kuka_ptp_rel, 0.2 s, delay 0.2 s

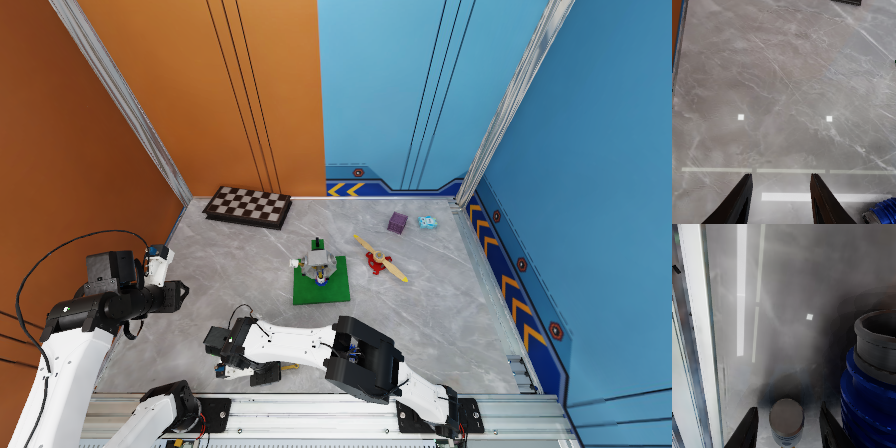R joints 77 129 105 -66 1 -24, 98 110 20, 0 -3 -100, 98 17 0, 44. L joints 15 52 55 -58 9 11, 236 340 189, 56 -1 -83, 0 -100 1, 43. Camera -54 -64 796, 64 1 -77, 0 -100 -1

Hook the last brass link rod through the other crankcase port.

R: PTP_REL {A1 -0.03, A2 -0.02, A3 -0.05, A4 0.06, A5 -0.36, A6 0.11}
R: GRIP(44.2)
L: GRIP(44.3)
